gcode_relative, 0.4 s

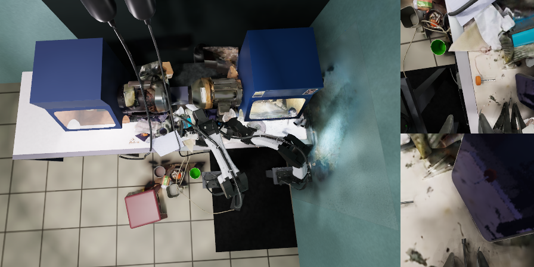R 304 210 14, 28 64 -72, 92 -40 0, 18. L 224 328 186, -4 18 -98, 98 -17 -7, 21. Camera 74 336 1190, 18 -1 -98, -6 -100 0

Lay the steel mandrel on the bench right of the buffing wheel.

T1 G91 G1 X3.5 Y6.0 Z8.8 A1.4 B-0.9 C0.5 S14.9
T2 G91 G1 X0.0 Y0.0 Z0.0 A0.0 B0.0 C0.0 S20.2
